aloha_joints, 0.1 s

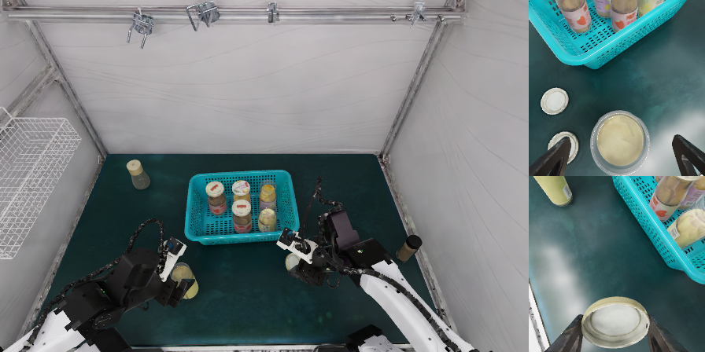R joints 22 58 45 -47 -24 -36, 202 -144 161, 27 54 -79, 90 -43 1, 55. L joints -41 38 31 -40 -6 -4, 185 163 146, 58 -36 -73, -55 -83 -3, 88. Camera -127 -50 895, 65 -2 -76, -1 -100 1
[-0.719, 0.669, 0.538, -0.690, -0.112, -0.068, 0.94, 0.376, 1.005, 0.781, -0.824, -0.421, -0.633, 0.59]

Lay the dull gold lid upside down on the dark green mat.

[-0.710, 0.683, 0.490, -0.649, -0.106, -0.085, 0.95, 0.349, 1.087, 0.736, -0.889, -0.337, -0.695, 0.46]
